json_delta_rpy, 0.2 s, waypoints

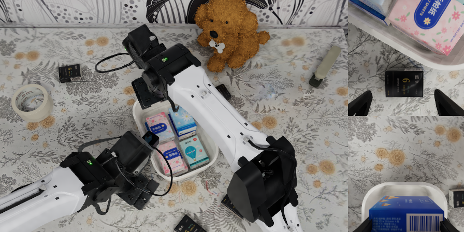R 458 14 118, 37 10 -92, 41 -91 7, 66. L 253 64 54, 25 -19 -95, -58 -82 1, 85. Camera 52 -39 808, 44 2 -90, 2 -100 -1

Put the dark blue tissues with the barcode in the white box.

{"right": {"grip": 0.58}, "left": {"position": {"x": -4.0, "y": 2.9, "z": -7.7}, "rotation": {"roll": 0.6, "pitch": 0.0, "yaw": 0.1}, "grip": 0.94}}
